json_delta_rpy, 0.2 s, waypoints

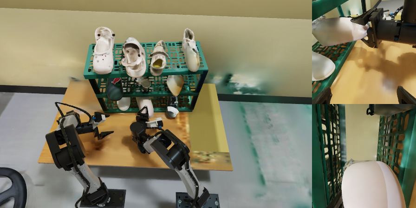R 448 51 112, 99 -16 -6, -7 -6 -100, 59. L 345 241 127, 39 -85 -34, -92 -36 -16, 93. Camera -89 -14 998, 55 1 -83, 4 -100 2

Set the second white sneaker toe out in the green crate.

{"right": {"position": {"x": 26.8, "y": 4.6, "z": -2.0}, "rotation": {"roll": 2.4, "pitch": -1.9, "yaw": -12.4}, "grip": 0.19}, "left": {"rotation": {"roll": 0.0, "pitch": 0.1, "yaw": -0.1}}}
